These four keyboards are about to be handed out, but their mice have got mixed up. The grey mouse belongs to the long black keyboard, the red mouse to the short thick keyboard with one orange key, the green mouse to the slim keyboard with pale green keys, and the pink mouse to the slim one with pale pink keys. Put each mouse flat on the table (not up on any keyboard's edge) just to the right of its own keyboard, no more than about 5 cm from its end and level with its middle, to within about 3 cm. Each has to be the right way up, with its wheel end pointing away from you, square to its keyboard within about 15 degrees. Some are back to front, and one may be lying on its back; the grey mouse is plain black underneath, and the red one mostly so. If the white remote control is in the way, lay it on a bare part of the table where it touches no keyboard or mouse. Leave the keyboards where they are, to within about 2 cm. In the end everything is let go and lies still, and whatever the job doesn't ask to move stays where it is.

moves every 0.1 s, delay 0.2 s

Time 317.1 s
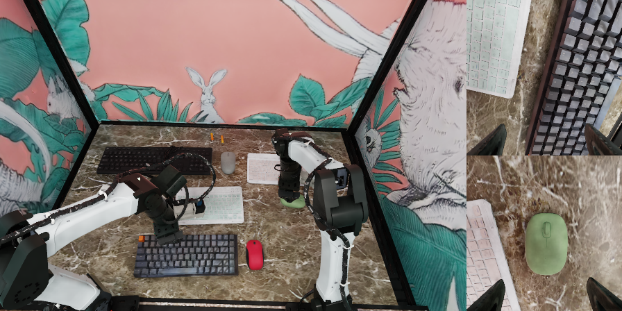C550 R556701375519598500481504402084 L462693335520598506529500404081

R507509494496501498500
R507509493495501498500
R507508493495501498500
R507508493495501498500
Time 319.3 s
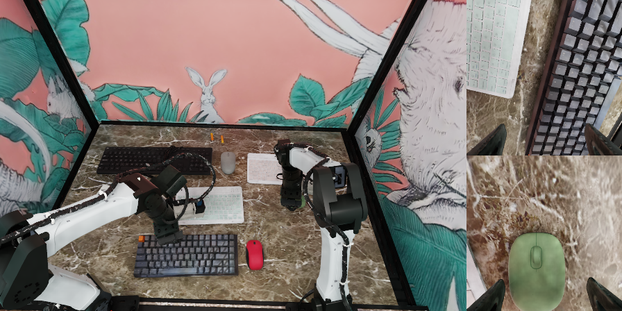C550 R560711372521598495480499402084 L462693335520598506529500404081

R501510505502498500500
R501509505
R501506506
R500503507502498501500
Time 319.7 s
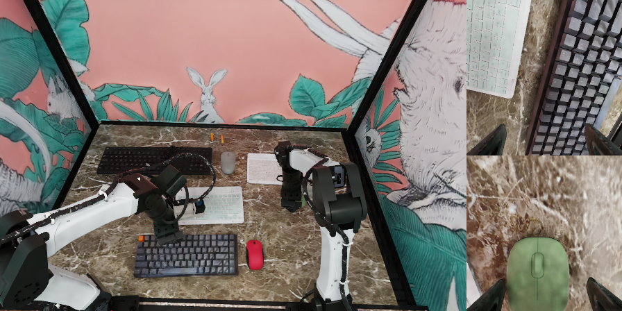C550 R561714371521598495481499402084 L462693335520598506529500404081

R500501507502498501500
R500501506
R499501506
R499501506
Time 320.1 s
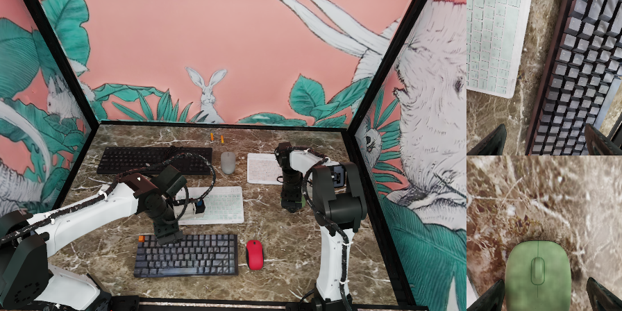C550 R561714372521598495481499402084 L462693335520598506529500404081

R499500505
R499500504
R499499503
R499499502
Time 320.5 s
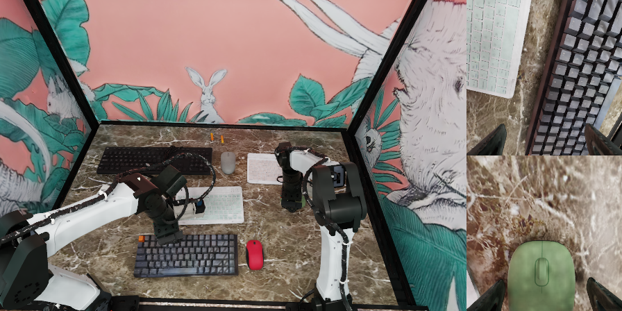C550 R561715373521598496482500402084 L462693335520598506529500404081

hold
hold
R499499501501500500460
R499499501501500500460
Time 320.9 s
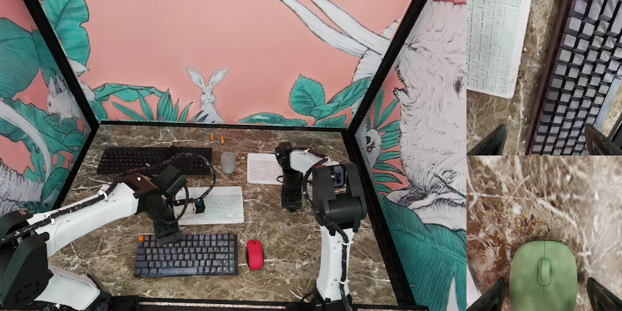C550 R561715373521598497483500402084 L462693335520598506529500404081

R499499501500500500460
R499499500500500500460
R500499500500500500460
R500499500500500500460
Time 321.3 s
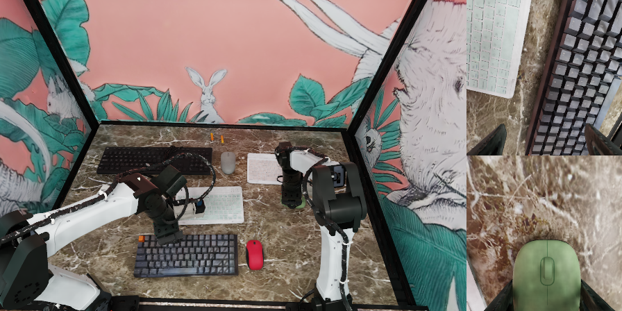C550 R561715373521598497483501402061 L462693335520598506529500404081

R500491500
R499483500
R495474499500493501490
R491468499499486502490
R488471497499480503490
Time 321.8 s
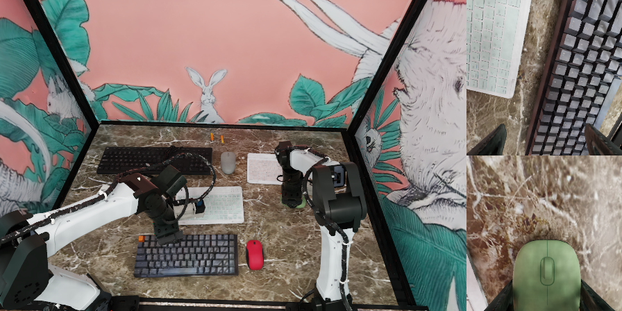C550 R561713374521598497483500401061 L462693335520598506529500404081

R483474498500475504490
R480479498501473505490
R479484498501472505490
R480487498501471505490
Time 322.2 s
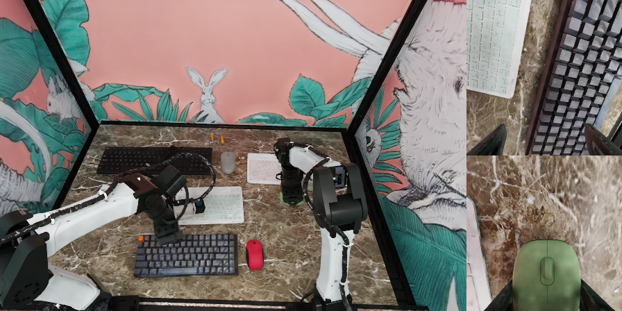C550 R558709373520598498503497400061 L462693335520598506529500404081

R480490497501471505490
R480490498502471505490
R480490499502471505490
R479490500503471505490
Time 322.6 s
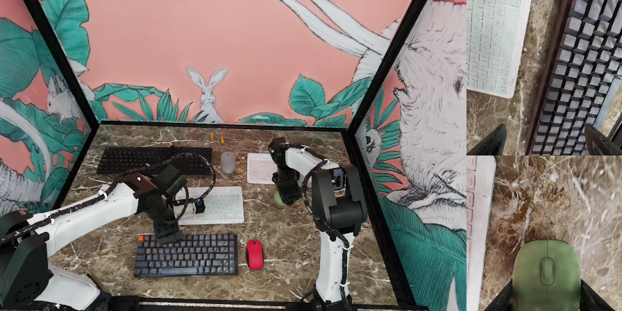C550 R553708373517599501530496405061 L462693335520598506529500404081

R479490500504470505490
R479490500504470505490
R478489500504470504490
R478489502505470504490
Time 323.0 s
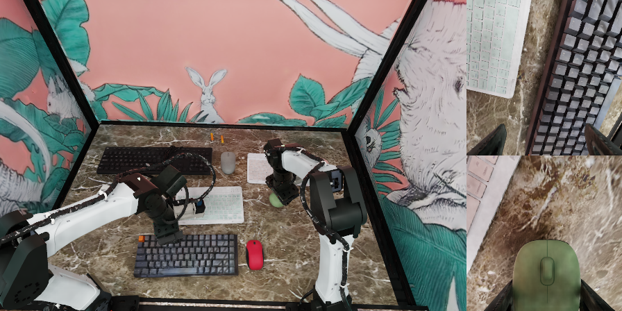C550 R548709372513599504555496417061 L462693335520598506529500404081

R478489501505470504490
R479489500505471504490
R479489501506471504490
R478489502506471504490
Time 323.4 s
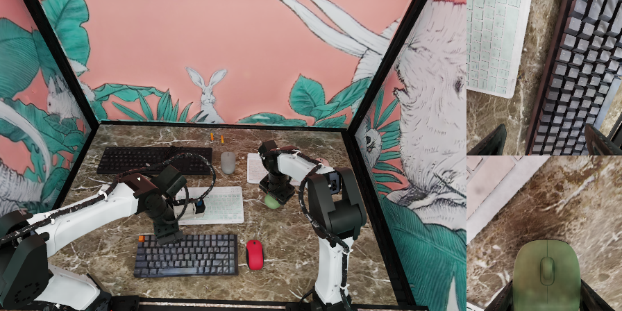C550 R543709372510599507576497435061 L462693335520598506529500404081

R477489502507470504490
R477489502507470504490
R477489502507470503490
R477488503507470503490
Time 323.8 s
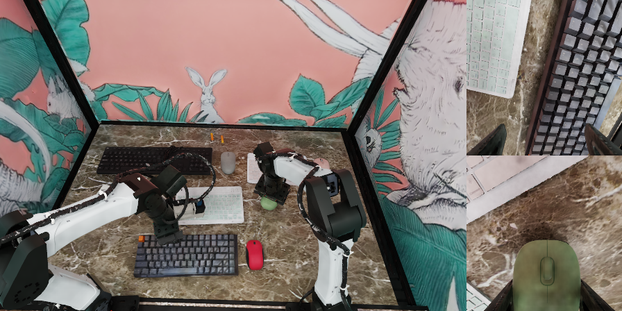C550 R538709371507599510591498458061 L462693335520598506529500404081

R477488503508471503490
R477488502508471503490
R477487502508471503490
R480494504508477504490
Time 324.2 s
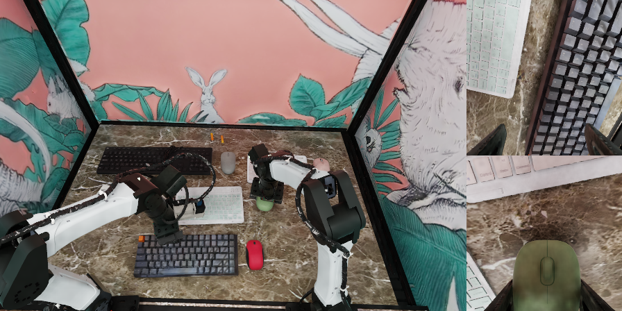C550 R533709371505599514599498484061 L462693335520598506529500404081

R485499504507484504490
R489503504506490504490
R490500505506493505490
R489500506505495505490
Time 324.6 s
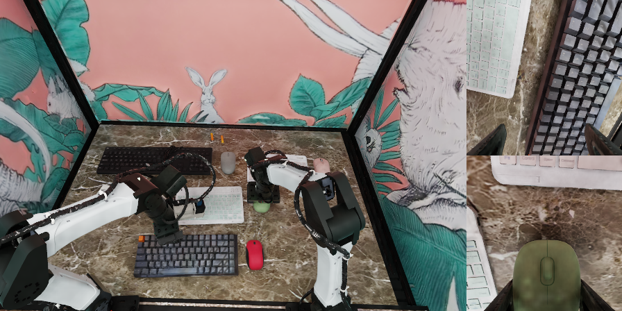C550 R531711371502599516600497502061 L462693335520598506529500404081

R490502504505497505490
R491503504504498504490
R492505502503498504490
R491505503503498504490
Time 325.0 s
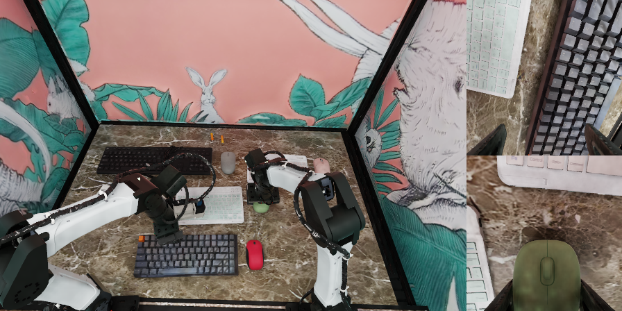C550 R530712371501598519600498504061 L462693335520598506529500404081

R492506502503498504490
R492506501502498503490
R492504501501498503490
R492503501501498503490
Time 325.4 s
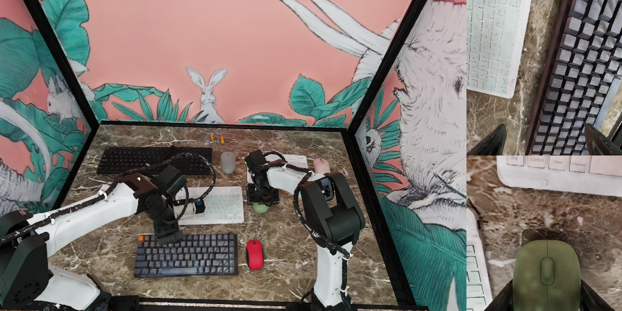C550 R530713372500598520600499505061 L462693335520598506529500404081

R492502502502498503490
R492501502502499503490
R493501501502499503490
R496500500
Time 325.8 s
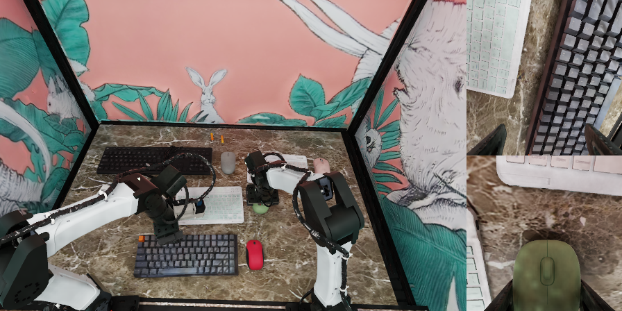C550 R529714372499598520600500505061 L462693335520598506529500404081

hold
hold
R500498501
R500498500
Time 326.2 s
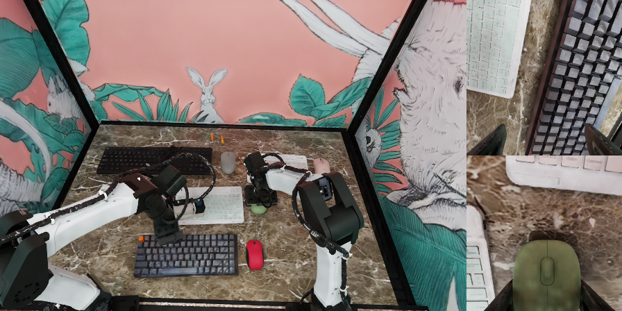C550 R528715372497598521600501506061 L462693335520598506529500404081

hold
R501498500
R500498500
R500498500
R500498500
R501498500
R501498500500500500522
R500498500500500500522
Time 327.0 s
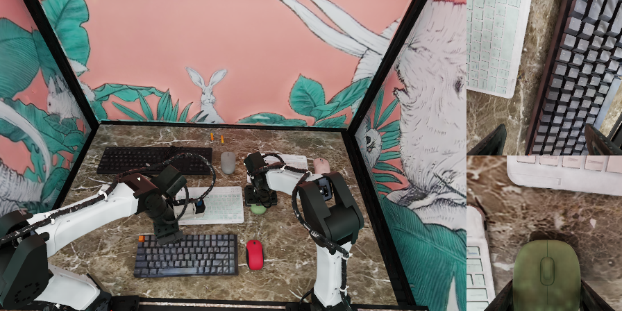C550 R528715372497598521600501506061 L462693335520598506529500404081

R500498500500500500520
R500498500
R501498500
R500498500
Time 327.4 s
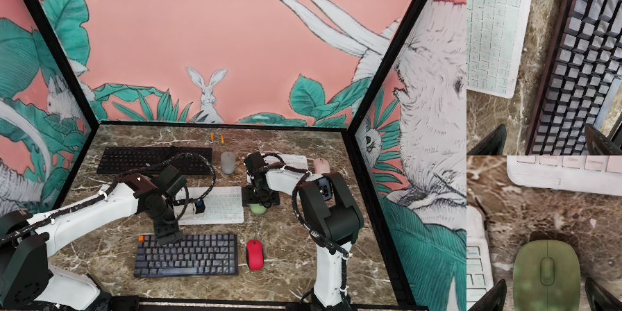C550 R528715372497598521600502506081 L462693335520598506529500404081

R501491500
R501484500
R501472496
R500462494
R500457488
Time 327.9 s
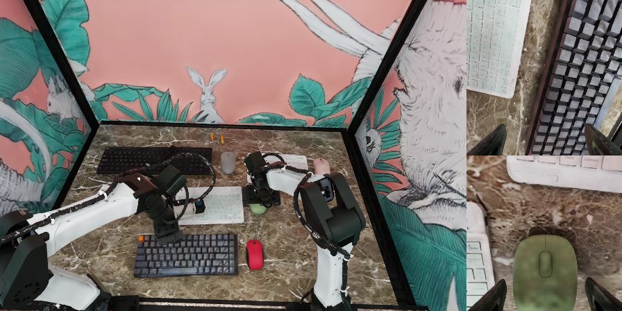C550 R528712371498598520600501506081 L462693335520598506529500404081

R500459482
R500467478
R501475478
R502484481498502499500
